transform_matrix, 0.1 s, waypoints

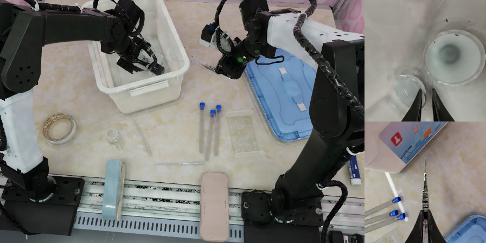R 364 -133 91, 15 45 -88, 92 -40 -4, 8. L 407 92 26, 22 -34 -92, -79 49 -37, 18. Camera -100 -60 700, 43 3 -90, 8 -100 0
right matrix: 0.368 0.917 0.153 0.364 0.799 -0.396 0.451 -0.133 0.475 -0.044 -0.879 0.091; gripper: 0.008
left matrix: -0.576 -0.789 0.215 0.407 -0.802 0.493 -0.338 0.092 0.161 -0.367 -0.916 0.026; gripper: 0.018

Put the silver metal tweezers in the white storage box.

right matrix: 0.417 0.894 0.166 0.363 0.760 -0.443 0.475 -0.130 0.498 -0.072 -0.864 0.151; gripper: 0.000
left matrix: -0.576 -0.792 0.203 0.406 -0.802 0.497 -0.332 0.093 0.162 -0.353 -0.921 0.029
